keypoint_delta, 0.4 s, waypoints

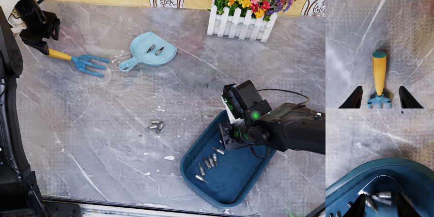R 173 690 350, -10 91 41, 97 -1 25, 44. L -349 667 645, 4 99 10, 32 -11 94, 55. Camera 726, -1 85 53, 100 1 0

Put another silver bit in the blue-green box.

R488434506491497500501502499 L500500500501499504498500495
